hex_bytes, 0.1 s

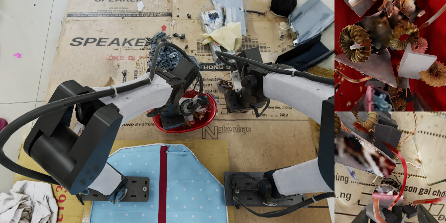R 199 684 275, -1 99 15, 99 -1 17, 55. L -16 673 229, 6 100 1, 24 0 -97, 51. Camera 716, -5 94 35, 100 5 0

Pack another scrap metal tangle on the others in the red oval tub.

81A8017B28058127FED7C8058067007E87E37FC720
